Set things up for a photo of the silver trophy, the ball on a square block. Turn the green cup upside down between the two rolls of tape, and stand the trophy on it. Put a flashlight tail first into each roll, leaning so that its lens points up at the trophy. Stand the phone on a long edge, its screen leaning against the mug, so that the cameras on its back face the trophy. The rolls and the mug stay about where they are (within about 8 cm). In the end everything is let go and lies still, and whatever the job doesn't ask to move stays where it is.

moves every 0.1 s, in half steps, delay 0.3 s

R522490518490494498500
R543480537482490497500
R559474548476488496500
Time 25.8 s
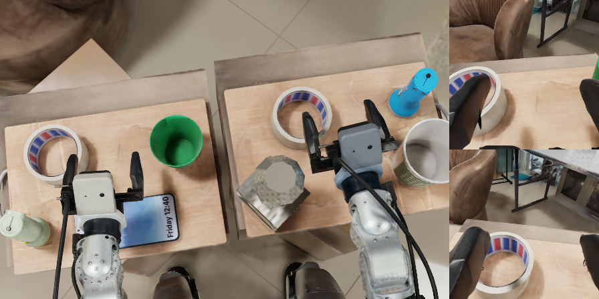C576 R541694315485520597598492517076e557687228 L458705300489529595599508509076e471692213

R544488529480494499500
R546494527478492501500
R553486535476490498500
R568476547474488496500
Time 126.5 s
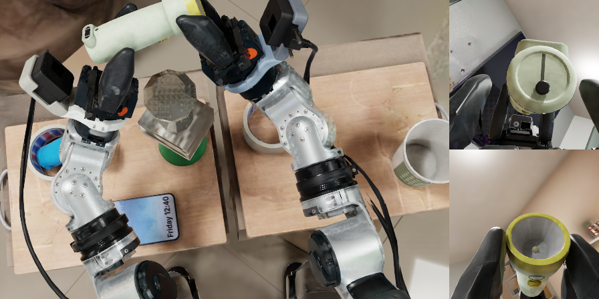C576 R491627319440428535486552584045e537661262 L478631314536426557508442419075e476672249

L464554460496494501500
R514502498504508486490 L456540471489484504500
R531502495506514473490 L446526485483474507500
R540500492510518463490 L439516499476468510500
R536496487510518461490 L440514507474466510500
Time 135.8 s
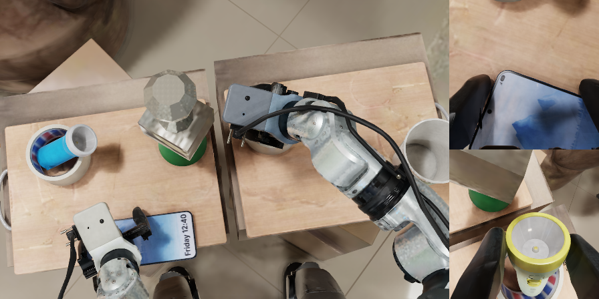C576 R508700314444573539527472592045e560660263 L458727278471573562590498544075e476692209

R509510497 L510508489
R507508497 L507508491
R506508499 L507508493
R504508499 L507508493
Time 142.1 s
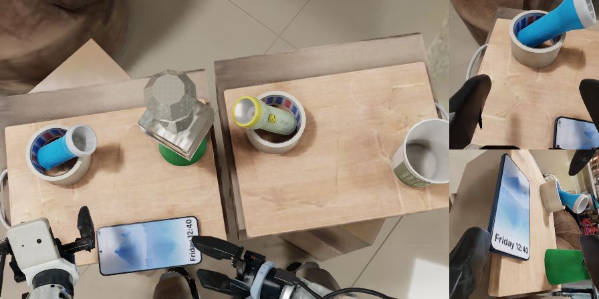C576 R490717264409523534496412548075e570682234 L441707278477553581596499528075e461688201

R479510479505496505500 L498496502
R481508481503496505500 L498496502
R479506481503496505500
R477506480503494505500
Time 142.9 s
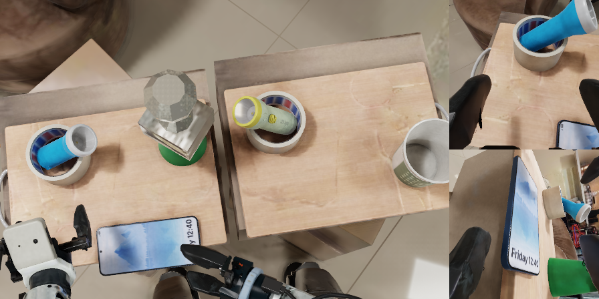C576 R486721262408519535496408539075e564684233 L440706278476552582596499529075e461688201

R487494482
R487494482497498504500
R487494482497498504500
R487494482497498504500
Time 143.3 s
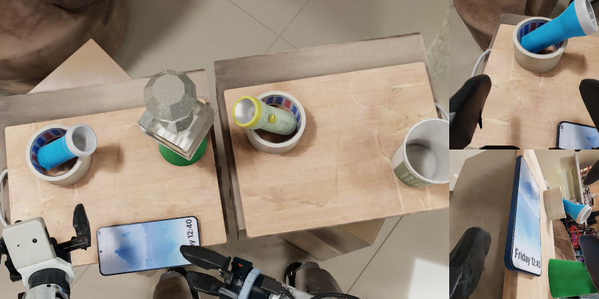C576 R486722262408518535496407537075e563684234 L440705278476552582596499529075e461688201

R487496482495496503500
R487496480495496503500
R490496484
R490496486
R492498487
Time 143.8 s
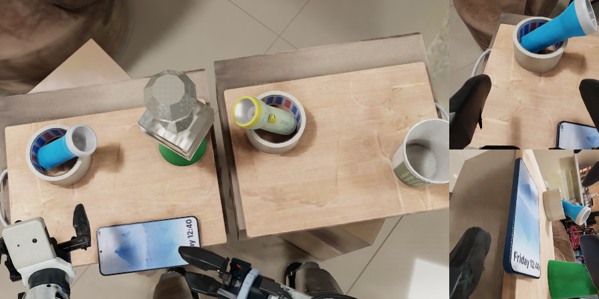C576 R486722262408518535496407537075e563685234 L440705278476552582596499529075e461688201

R492498489
R492498489
R492498489
R492498489
R492498489
R496498489
R497500493
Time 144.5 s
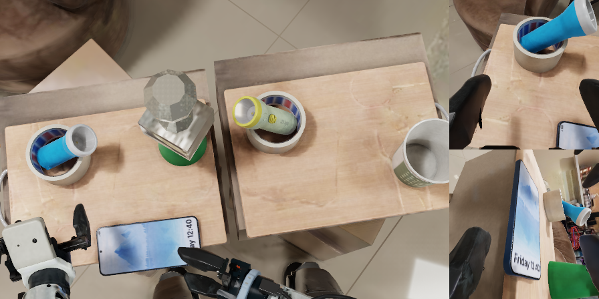C576 R485722261408518534496407537075e563685233 L440705278476552582596499529075e461688201

R499498496
hold
hold
hold
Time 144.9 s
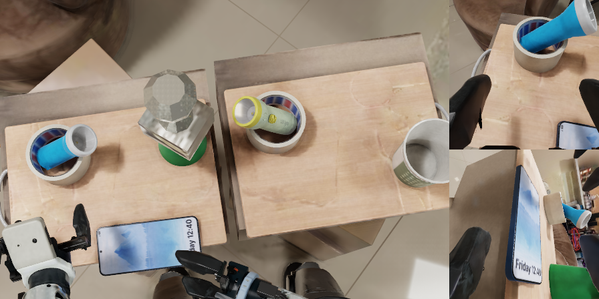C576 R485722260407518533496408538075e563685233 L440705278476552582596499529075e461688201

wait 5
R490508513
R481514521498498500500
R482514522
R486508522
R486502522
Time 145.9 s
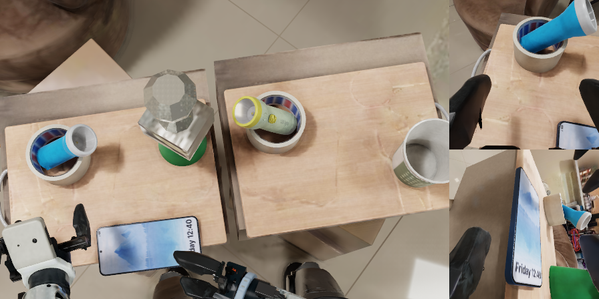C576 R483722260407518533496408538075e562685234 L440705278476552582596499529075e461688201

R484500522
R489498519
R491498519
R489496519
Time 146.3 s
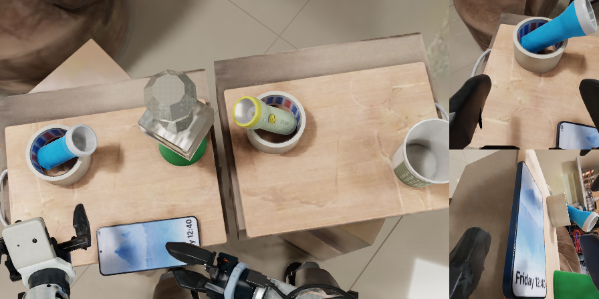C576 R481724263407518531495408539075e557685236 L440705278476552582596499529075e461688201

R487496518
R489496517
R492494515
R494494511
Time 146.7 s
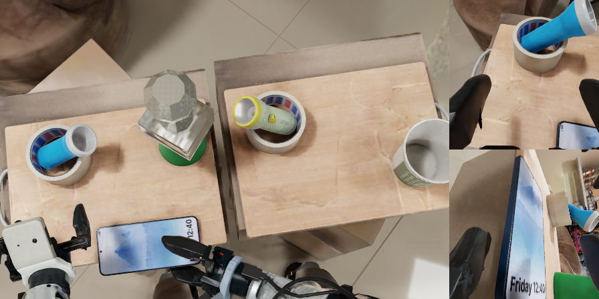C576 R479724265407519531495408539075e555685237 L440705278476552582596499529075e461688201

R495494509
R495494507
R495494507
R495494505
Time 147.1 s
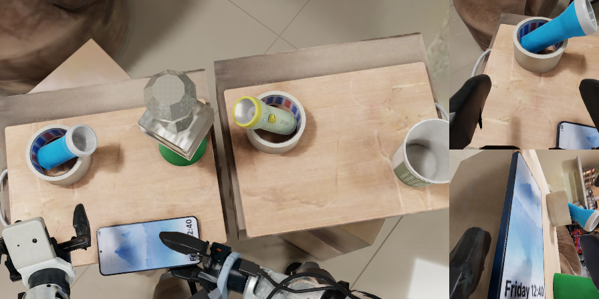C576 R478724267407519532495408539075e554684238 L440705278476552582596499529075e461688201

R497492506
R497492508
R495492505
R499496508
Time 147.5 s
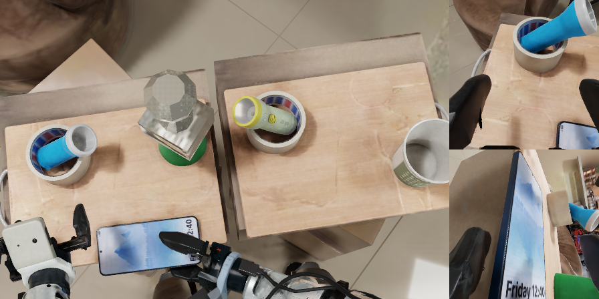C576 R478725267407519532495408539075e554684238 L440705278476552582596499529075e461688201

R499496508
R499496508
R497496508
R499496508
R497496506
R497494504
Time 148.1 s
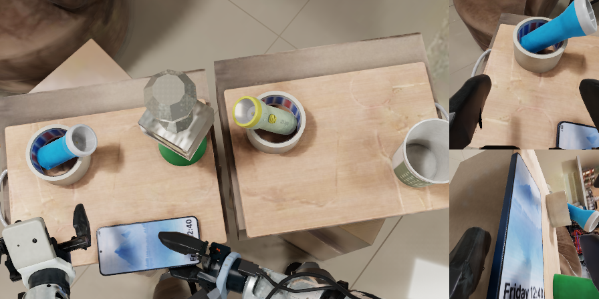C576 R478724267407519531495408539075e554684238 L440705278476552582596499529075e461688201

R497494504
R497494504
R497496504
R497496504
R497496504
R497496504
R497496504
R497496504
R497496504
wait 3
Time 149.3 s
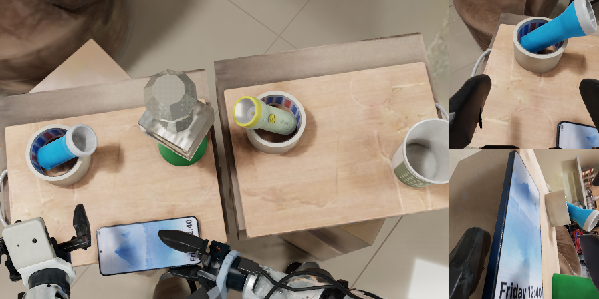C576 R478724268407518532495408539075e554684239 L440705278476552582596499529075e461688201

hold
R500498498498500500460
R500494498498500500460
R500492500500500500460
R503496505500502500460
R505498505500502500471
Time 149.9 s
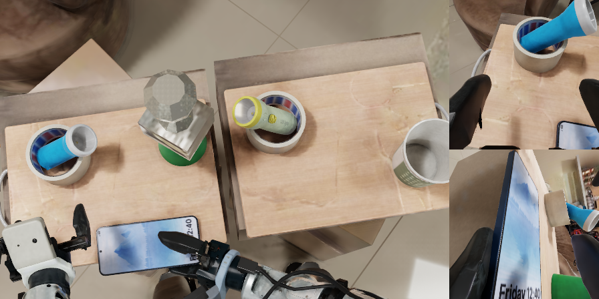C576 R477723268407518531496408540052e553684239 L440705278476552582596499529075e461688201

R507498507500502500489
R505498507500502500494
R505498509500502500494
R505500507500500498494
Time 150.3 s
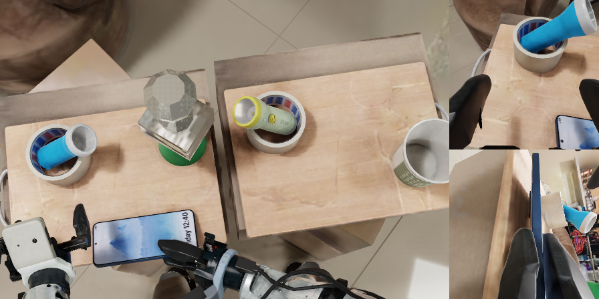C576 R477722268407518531496408540007e554684239 L440705278476552582596499529075e461688201

R505500505
R503500505
R503498505
R503500505
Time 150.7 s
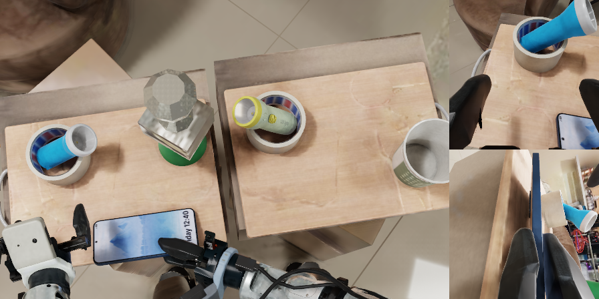C576 R477722268407518532496408540007e554684239 L440705278476552582596499529075e461688201

R504498503
R504498503
R504498503
R503498505
R504500503
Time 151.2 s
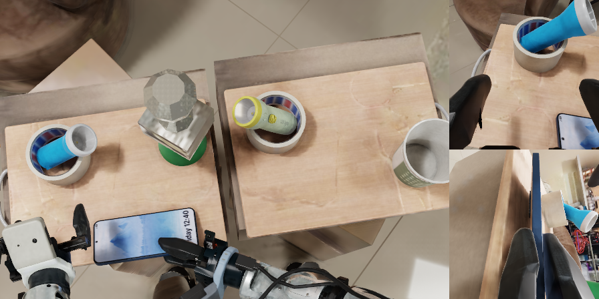C576 R477722268407519531495409540007e554684239 L440705278476552582596499529075e461688201

R504500503
R504500503
R504500503
R504500503
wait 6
R503468517
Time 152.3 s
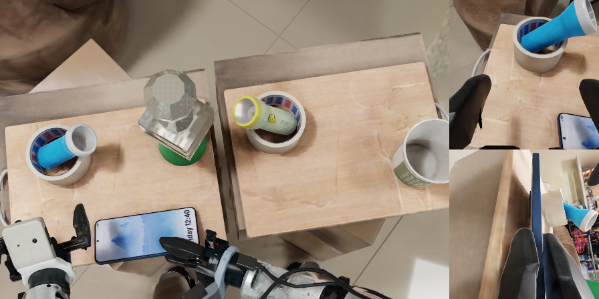C576 R477722269407519531495408540007e555684240 L440705278476552582596499529075e461688201

R507438533
R525410534496506512494
R539400522491510521494
R564402508483514530494
R577404502480516535494
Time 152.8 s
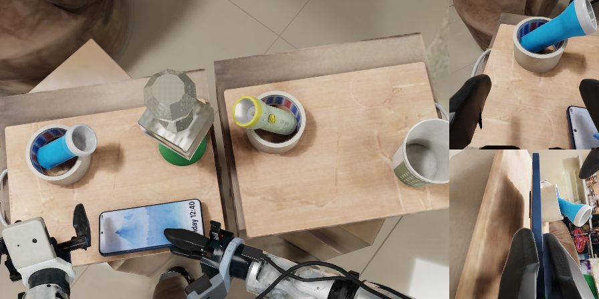C576 R480717272407520532494409540007e559683240 L440705278476552582596499529075e461688201

R583406497478518539494
R582404495479518541494
R576416496480518539494
R569428499482518538494
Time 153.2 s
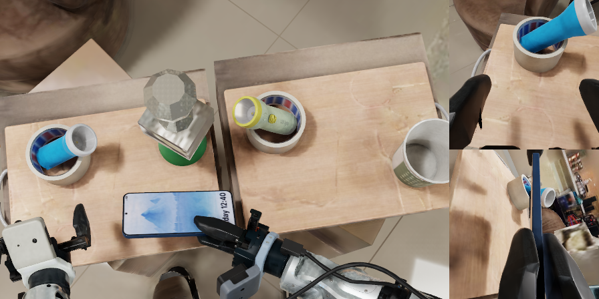C576 R491705274409512538509413548007e571680237 L440705278476552582596499529075e461688201

R549448499487514528494
R548458503486516526494
R556464505482520527494
R564470508475524529494
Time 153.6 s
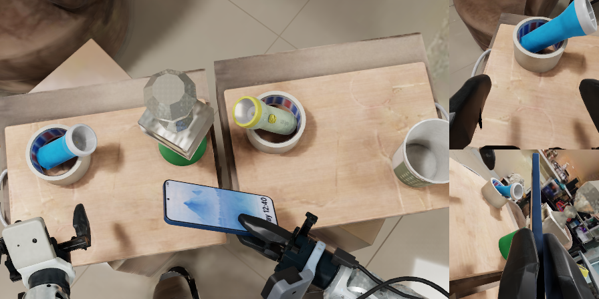C576 R507692274413498550535425557007e584674228 L440705278476552582596499529075e461688201

R561472512475526529494
R557478513475526529494
R554486515474528526494
R550492514474528526494
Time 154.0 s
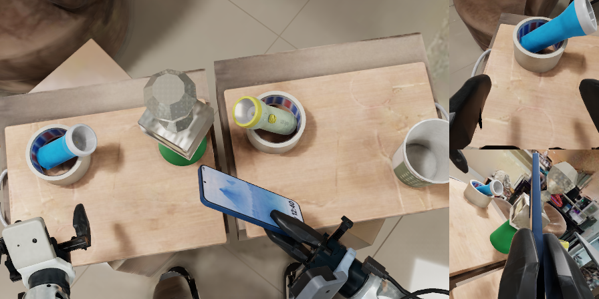C576 R517687275422493562553439559007e588669223 L440705278476552582596499529075e461688201

R548496516474528524494
R546502517474528524494
R546506517472528522494
R544510517472528522494
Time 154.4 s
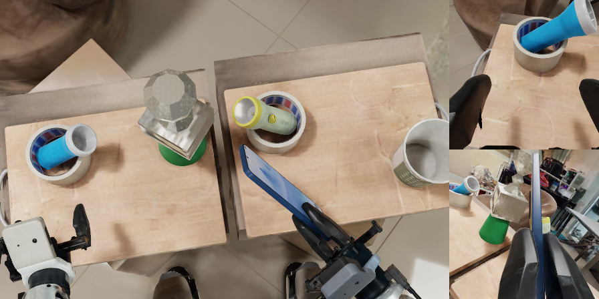C576 R527686278436493576571458556007e590667218 L440705278476552582596499529075e461688201

R542512517470526522494
R540516518471528520494
R538518518471528520494
R538520518471528520494
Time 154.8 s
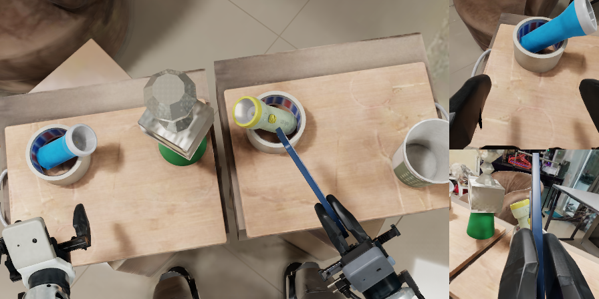C576 R534687281449498586584476549007e590666216 L440705278476552582596499529075e461688201

R538520516468528521494
R536520516468528521494
R536520516470528522494
R536522518471528520494
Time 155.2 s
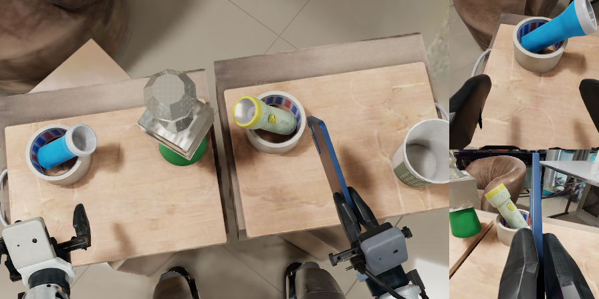C576 R542690285467510594594496534007e590666215 L440705278476552582596499529075e461688201

R533518519473528520494
R521510511482518513494
R519508509484514512494
R519506511486514512494
